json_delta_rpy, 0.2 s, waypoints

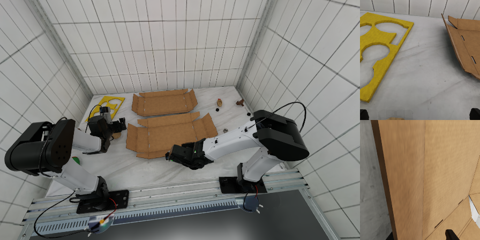R 192 -82 35, 71 0 -70, 70 5 71, 43. L 392 306 81, 93 -3 -37, 1 -100 9, 92. Camera -164 -1 675, 66 -7 -75, -11 -99 0

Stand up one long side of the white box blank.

{"right": {"position": {"x": 0.2, "y": 2.3, "z": -1.2}, "rotation": {"roll": 0.8, "pitch": 1.1, "yaw": 0.4}, "grip": 0.45}}
